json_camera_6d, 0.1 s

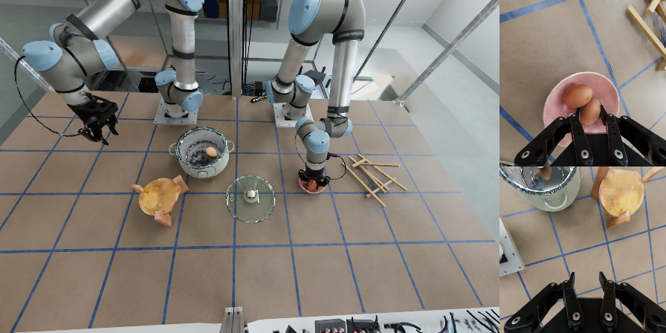R -566 -116 705, -9 58 81, -23 78 -59, 56. L 311 94 857, 22 61 76, 86 25 -44, 44. Camera 807, 6 -50 -86
{"right": {"position": [-0.566, -0.116, 0.705], "rotation": [0.970, 0.235, -0.063, -0.227, 0.778, -0.586], "gripper": 0.056}, "left": {"position": [0.311, 0.094, 0.857], "rotation": [0.458, -0.754, 0.471, 0.862, 0.249, -0.441], "gripper": 0.044}}

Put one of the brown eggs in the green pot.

{"right": {"position": [-0.566, -0.116, 0.705], "rotation": [0.970, 0.235, -0.063, -0.227, 0.778, -0.586], "gripper": 0.056}, "left": {"position": [0.306, 0.083, 0.843], "rotation": [0.458, -0.753, 0.472, 0.863, 0.249, -0.440], "gripper": 0.004}}
